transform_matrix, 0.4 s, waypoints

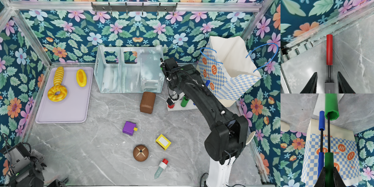R 433 -256 201, 37 -61 -70, 86 51 1, 14. L 138 474 60, 30 54 -78, 87 -49 -1, 35. Camera -5 -2 853, 53 -1 -85, 0 -100 1
right matrix: -0.356 0.858 0.371 0.433 0.604 0.514 -0.609 -0.256 -0.713 0.007 -0.701 0.201; gripper: 0.014
left matrix: 0.387 0.873 0.298 0.138 0.682 -0.488 0.544 0.474 0.620 -0.008 -0.784 0.060; gripper: 0.035

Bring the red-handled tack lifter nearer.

right matrix: -0.356 0.858 0.371 0.433 0.604 0.514 -0.609 -0.256 -0.713 0.007 -0.701 0.200; gripper: 0.000
left matrix: 0.363 0.877 0.315 0.143 0.663 -0.480 0.575 0.478 0.655 0.000 -0.755 0.065; gripper: 0.036
